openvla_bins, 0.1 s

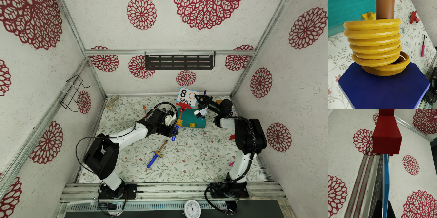R 208 -77 863, -82 -52 23, -13 -23 -96, 2. L 67 144 827, 74 30 60, 61 7 -79, 19. Camera 885, 0 -64 -77

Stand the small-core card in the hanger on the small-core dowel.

127 130 128 128 128 128 0 128 128 127 128 128 128 0
